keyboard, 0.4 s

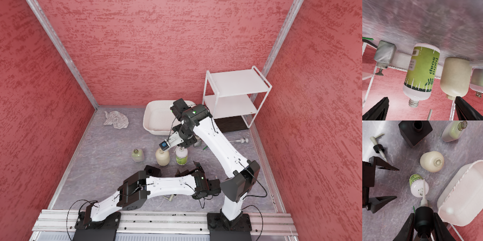R -8 630 388, -25 96 14, -54 -26 80, 26. L 27 797 341, -21 52 83, -88 26 -39, 87. Camera 898, 0 77 64, 100 0 0

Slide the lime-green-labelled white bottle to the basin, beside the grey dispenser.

R> d18 r19 w7 i5 l1 x10 L> d13 f8 w11 k1 e1 j3
